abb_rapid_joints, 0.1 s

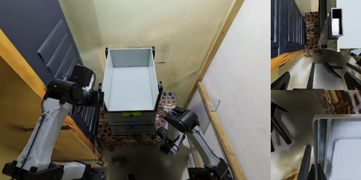R joints 40 146 46 14 -2 -18, 206 -143 29, 3 6 -100, 84 -54 -1, 6. L joints -15 78 98 -84 -8 -14, 277 267 558, 45 2 -89, 1 -100 -2, 95. Camera -94 55 1103, 62 1 -78, 0 -100 -1
T_ROB_R: MoveAbsJ [39.6,146.5,46.4,13.7,-1.6,-17.7], vmax, fine, tool0;
T_ROB_R: g_MoveTo 6.2;
T_ROB_L: MoveAbsJ [-15.4,78.0,97.6,-83.8,-7.7,-14.0], vmax, fine, tool0;
T_ROB_L: g_MoveTo 94.6;

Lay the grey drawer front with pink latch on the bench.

T_ROB_R: MoveAbsJ [40.1,141.5,44.5,11.1,0.2,-17.1], vmax, fine, tool0;
T_ROB_R: g_MoveTo 0.0;
